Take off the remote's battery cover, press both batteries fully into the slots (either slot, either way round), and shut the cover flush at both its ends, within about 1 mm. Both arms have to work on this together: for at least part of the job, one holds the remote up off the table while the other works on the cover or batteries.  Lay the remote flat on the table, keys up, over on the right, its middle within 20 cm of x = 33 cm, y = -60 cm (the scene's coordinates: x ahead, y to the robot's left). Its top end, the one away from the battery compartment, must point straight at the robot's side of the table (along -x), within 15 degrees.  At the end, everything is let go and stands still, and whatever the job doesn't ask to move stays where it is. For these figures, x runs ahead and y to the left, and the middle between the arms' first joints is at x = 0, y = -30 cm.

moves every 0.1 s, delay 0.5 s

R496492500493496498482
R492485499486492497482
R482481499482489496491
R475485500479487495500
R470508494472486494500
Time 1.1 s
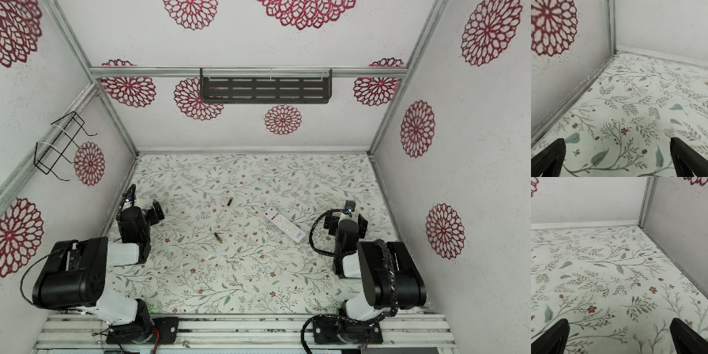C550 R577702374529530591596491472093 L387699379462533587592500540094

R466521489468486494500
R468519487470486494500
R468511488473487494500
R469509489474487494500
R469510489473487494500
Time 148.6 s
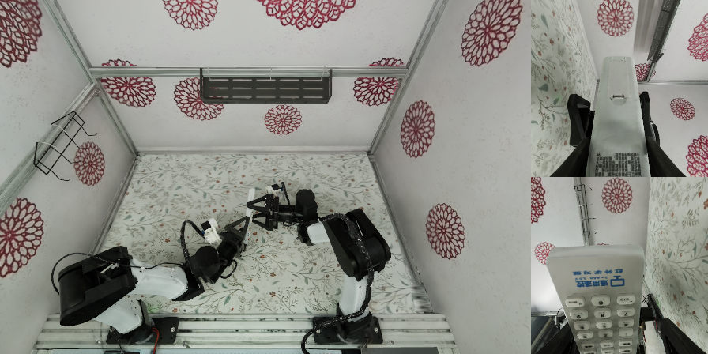C550 R489681362400503507503600496075 L489678350552501585500400500049

R500496502
R500498501
hold
hold
hold
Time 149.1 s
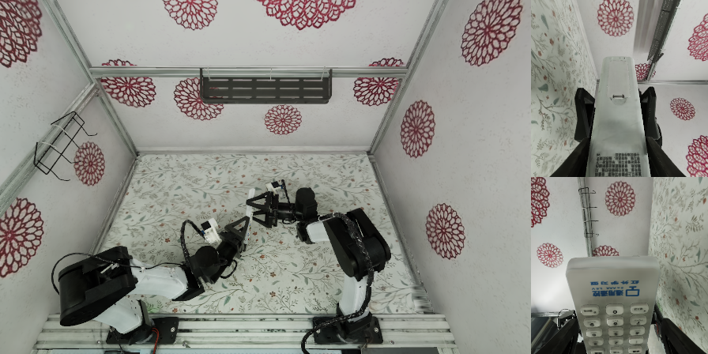C550 R489679364400502509502600498075 L489678350552501585500400500049

hold
hold
R500500500500500500460
R500500500500500500460
R500500500500500500460
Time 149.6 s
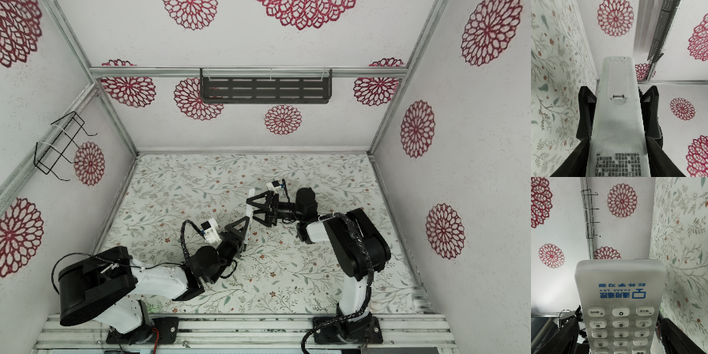C550 R489678364400501509501600499075 L489678350552501585500400500049

R500500500500500500460
R500500500500500500460
R500500500500500500460
L500501500499500500528
L500501500499500500528
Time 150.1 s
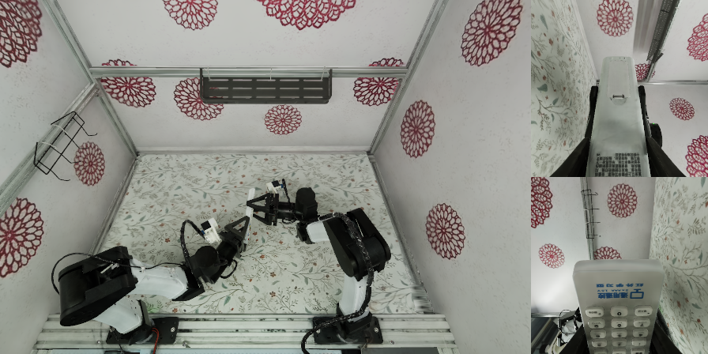C550 R489678364400501509501600499049 L489678350552500585500400500049

L500501500499500500525
hold
hold
hold
hold
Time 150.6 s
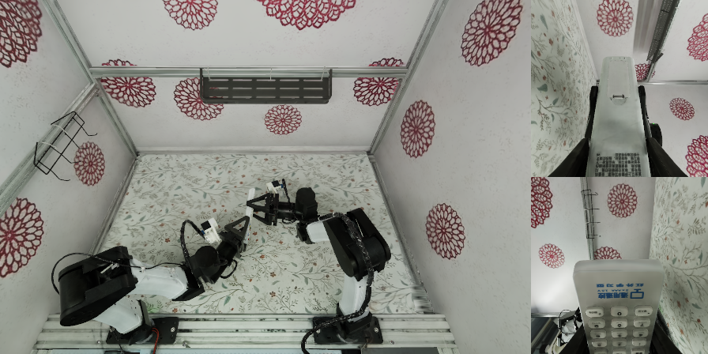C550 R489678364400501509501600499049 L489678350552500585500400500063

R511500499 L491501501
R522501498 L482500501
R533505497500499492490 L471499497
R540508496499498485490 L463503492
R541509493500496479490 L468506487
R539511491500494475490 L477508484499503502500
R539519490497493473490 L488510488499503502500
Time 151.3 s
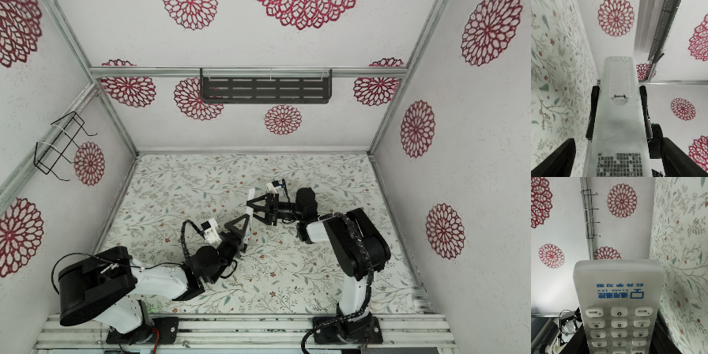C550 R489678364400501510501600499049 L488678350552501585500400500076

R543528486493493470490 L494511492498503503500
R548529483492494468490 L498511495498502503500
R551528483493494466490 L498510496498502502500
R552531481491494466490 L498509496
R551535478489494466490 L498508497
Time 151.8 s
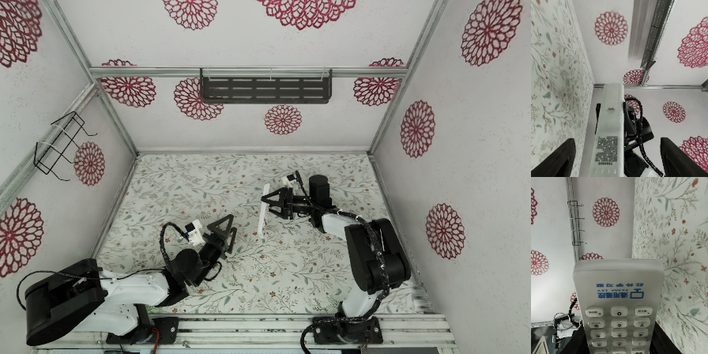C550 R502679370403518514519598502049 L477675347551498586498400499076

R548534475488494468490 L499506497
R544530477489494471490 L499503498
R542525481490495472490 L500502499
R542523485491496473490 L499501499
R541523486491497473490
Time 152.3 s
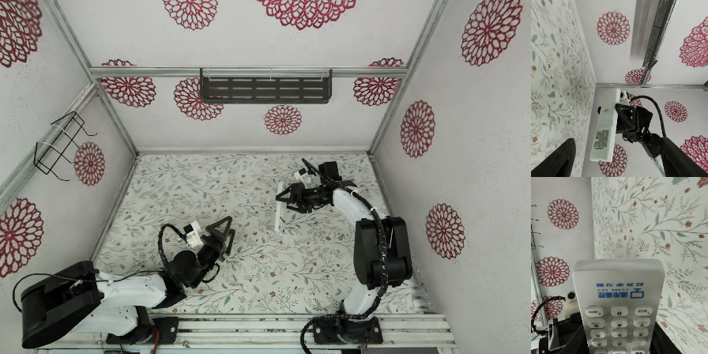C550 R518684374415551515552586502049 L476677347551500586499400500076

R541523487491497473490
R541524488491498473490
R541525489492498473490
R541526489492499473490
R540527489492499473490
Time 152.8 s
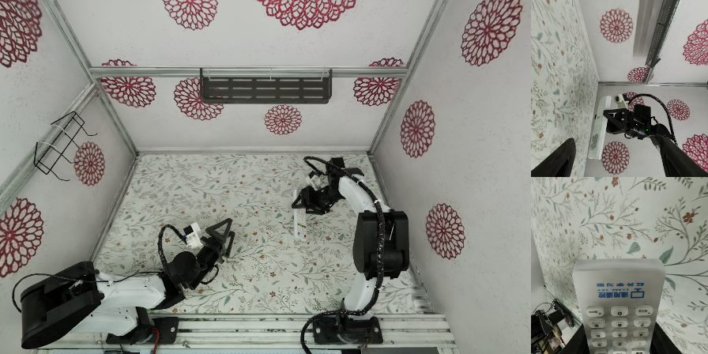C550 R533693373440580510580560501049 L476678346553501585500400501076

R537529490492499473490
R532530490493499474490
R524524490494499480490
R516524487494499486490
R511525485493500492490
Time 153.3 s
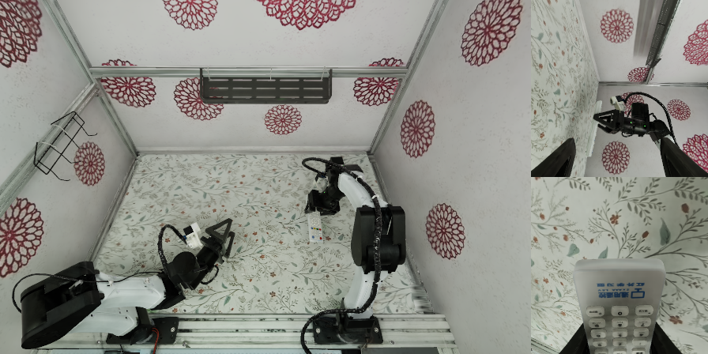C550 R547702374471595507596529500049 L476678346553501585500400501076

R509526483492500495490
R506525483492500496490
R505520483493500497490
R503517483493500498490
R502516482493500499490
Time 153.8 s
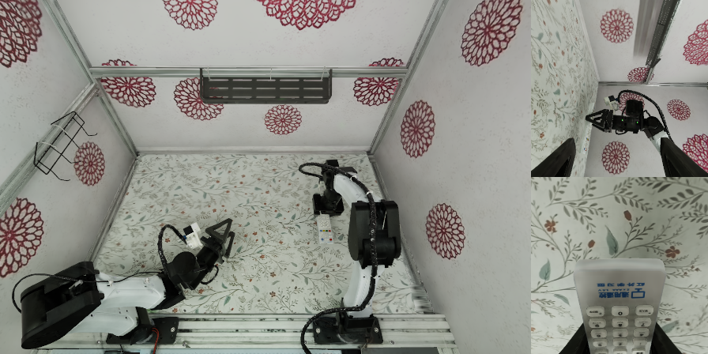C550 R557710376496600507600504500049 L476678346553501585500400501076

R501517481493500500490
R500518480492500500490
R500517480492500500490
R500514481492500500490
R500511481492500500490
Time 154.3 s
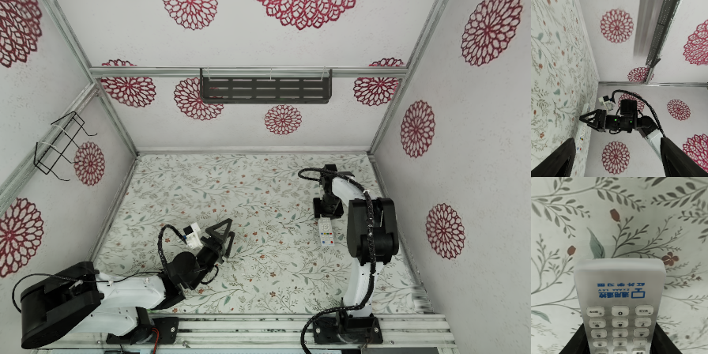C550 R559716377500600507600500500049 L476678346553501585500400501076

R500509480492500500490
R500509480492500500490
R500509480492500500490
R500509479491500500490
R500507481492500500490
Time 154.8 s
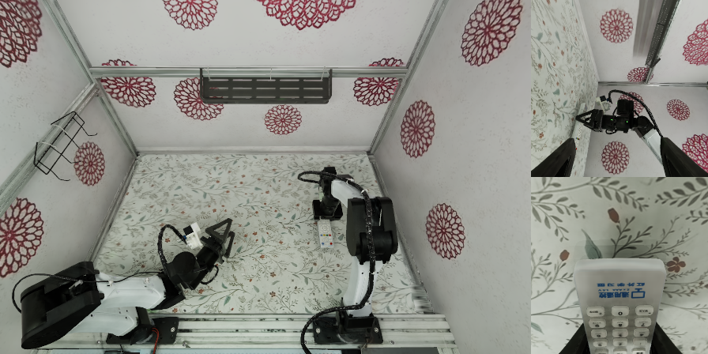C550 R559719377500600507600500500049 L476678346553501585500400501076

R500504486494500500490
R500502490496500500490
R499501495
R499500498
hold
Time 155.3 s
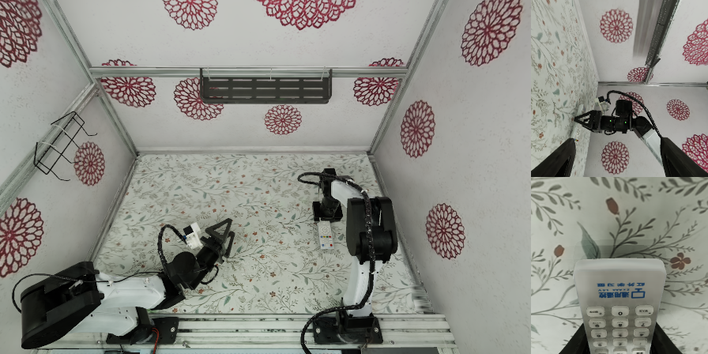C550 R559720375500600504600500500049 L476678346553501585500400501076

hold
hold
R500500501500500500528
R500500501500500500527
R500500501500500500524
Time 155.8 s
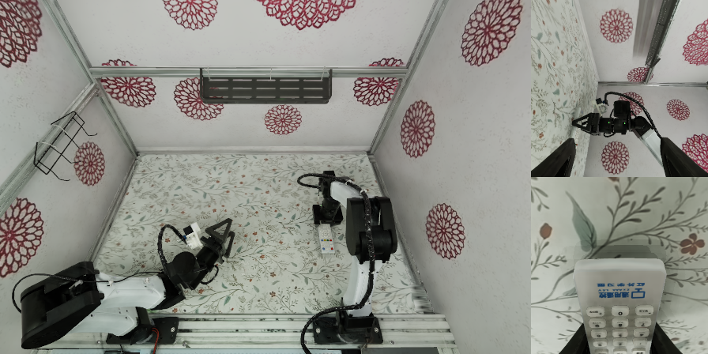C550 R559721372500600500600500500049 L476678346553501585500400501076

hold
hold
hold
R500482501
R500463501
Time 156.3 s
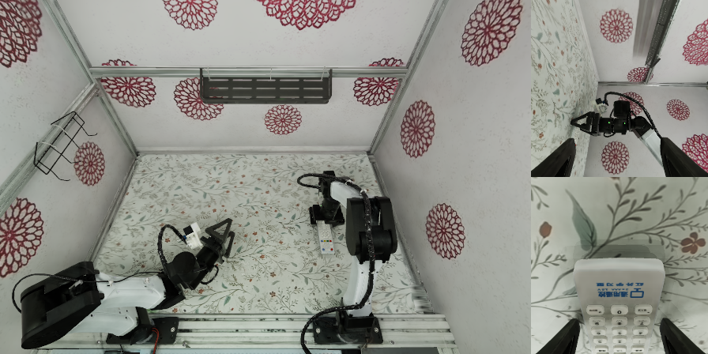C550 R559721372500600500600500500075 L476678346553501585500400501076

R500449503
R500442503
R500454499
R500469495
R501483494
R500488497
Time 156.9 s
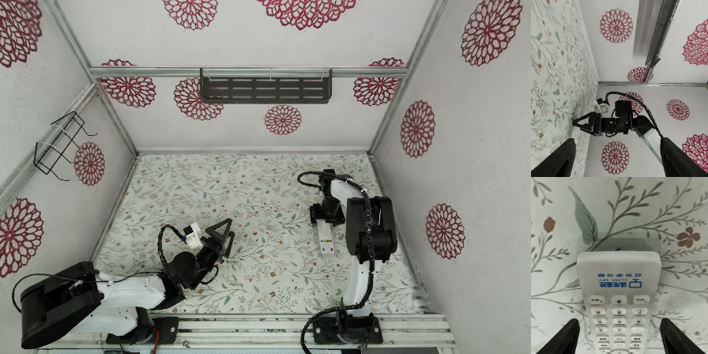C550 R559718372501600497600499500075 L476678346553501585500400501076

R500488500503500501500
R500488502504500501500
R500488503504500501500
R500490502503500500500
R500495502
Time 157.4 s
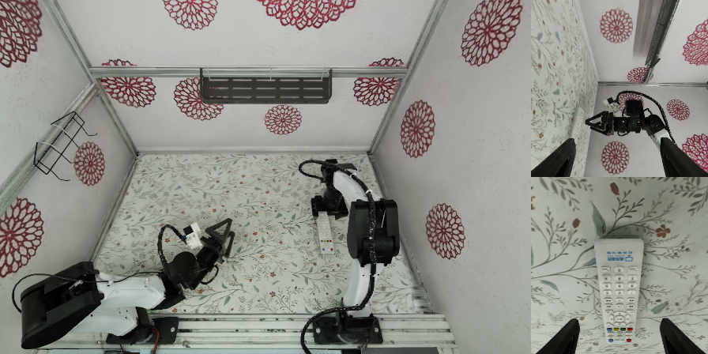C550 R559707372501600497600499500075 L476678346553501585500400501076

R500499502
hold
hold
hold
hold
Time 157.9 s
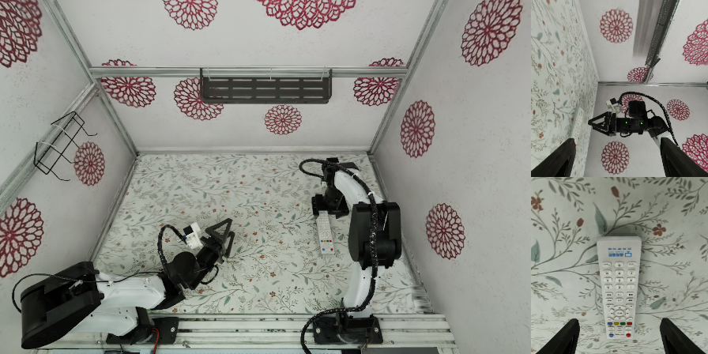C550 R559705372501600499600499500075 L476678346553501585500400501076

hold
hold
hold
hold
hold
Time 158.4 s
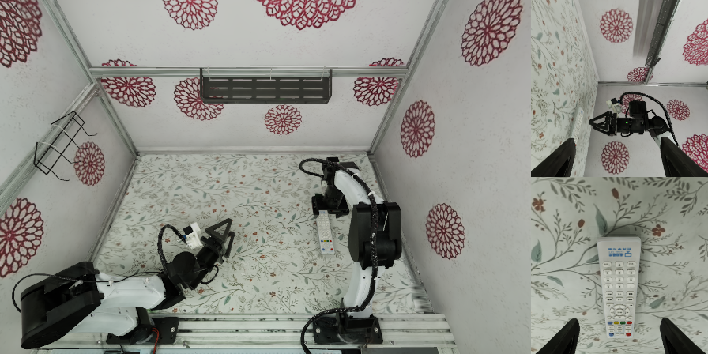C550 R559704372501600500600499500075 L476678346553501585500400501076

hold
hold
hold
hold
hold
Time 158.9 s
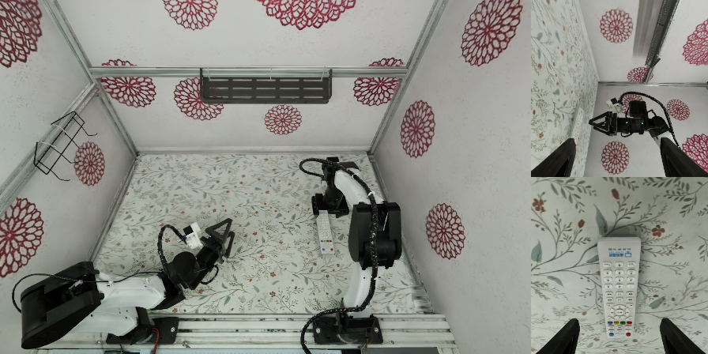C550 R559704372501600500600499500075 L476678346553501585500400501076

hold
hold
hold
hold
hold
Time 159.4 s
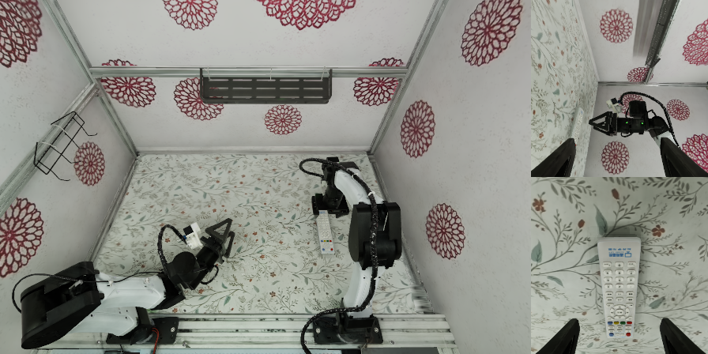C550 R559704372501600500600499500075 L476678346553501585500400501076

done
